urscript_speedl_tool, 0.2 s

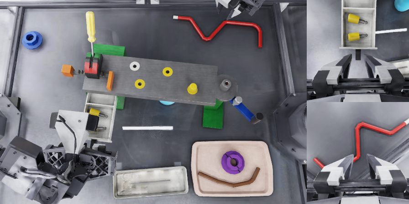R 212 718 496, -14 98 -15, -74 -1 67, 28. L -154 655 84, 3 90 44, 100 1 -9, 26. Camera 794, -1 96 29, 100 1 0

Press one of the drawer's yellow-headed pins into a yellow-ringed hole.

speedl(in_tool([0.000, 0.000, 0.000, 0.00, 0.00, 0.00]), a=5) # right
rq_move(132) # right
speedl(in_tool([0.065, -0.008, -0.062, 0.03, -0.26, -0.63]), a=5) # left
rq_move(137) # left
